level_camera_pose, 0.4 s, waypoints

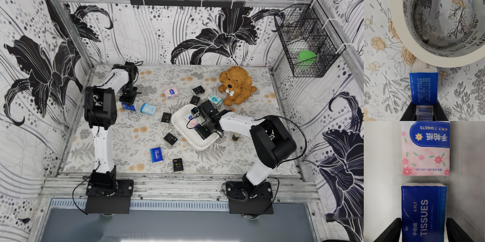R 122 904 474, -14 94 31, 76 -9 64, 57. L -270 889 627, -13 99 2, 19 0 98, 19. Camera 940, 1 86 50, 100 -1 0
R531726368486594531576491564057 L433722407487599502519500598019

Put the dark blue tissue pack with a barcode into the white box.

R530723369485594531576491564057 L433720406487599502519501598012
